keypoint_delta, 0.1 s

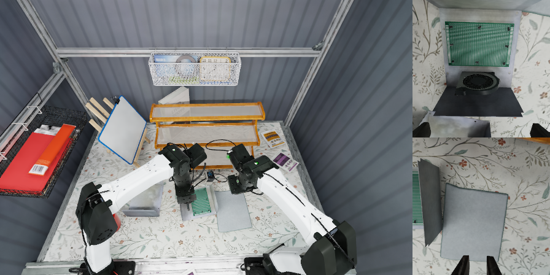R 136 715 338, -5 97 24, 97 -1 23, 17. L -68 732 329, 7 100 2, 21 0 -98, 89. Camera 880, 1 77 64, 100 -1 0

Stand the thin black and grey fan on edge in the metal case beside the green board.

done
